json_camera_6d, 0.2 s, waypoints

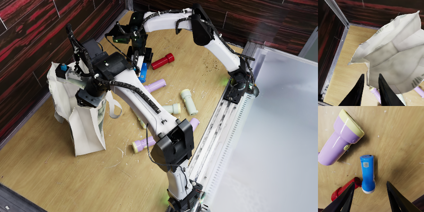R -85 -185 1188, 0 54 84, -99 -11 7, 67. L -241 -21 820, -59 36 72, 24 -78 58, 28. Camera 969, 0 -54 -84
{"right": {"position": [-0.085, -0.185, 1.188], "rotation": [-0.134, 0.833, -0.536, -0.991, -0.113, 0.072], "gripper": 0.067}, "left": {"position": [-0.241, -0.021, 0.820], "rotation": [-0.771, -0.513, -0.377, 0.236, -0.781, 0.579], "gripper": 0.028}}

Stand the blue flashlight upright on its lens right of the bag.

{"right": {"position": [-0.085, -0.186, 1.188], "rotation": [-0.133, 0.834, -0.535, -0.991, -0.112, 0.072], "gripper": 0.066}, "left": {"position": [-0.242, -0.022, 0.822], "rotation": [-0.771, -0.511, -0.379, 0.232, -0.781, 0.580], "gripper": 0.027}}
